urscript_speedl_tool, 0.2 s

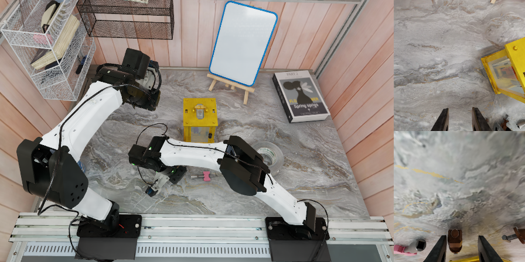R -56 820 345, 20 95 25, -75 -2 66, 32. L -139 619 512, 17 86 48, 94 0 -33, 25. Camera 839, 2 84 54, 100 -2 0

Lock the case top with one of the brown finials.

speedl(in_tool([-0.006, 0.000, 0.004, 0.03, 0.03, 0.08]), a=5) # right
rq_move(166) # right
speedl(in_tool([0.000, 0.000, 0.000, 0.00, 0.00, 0.00]), a=5) # left
rq_move(185) # left
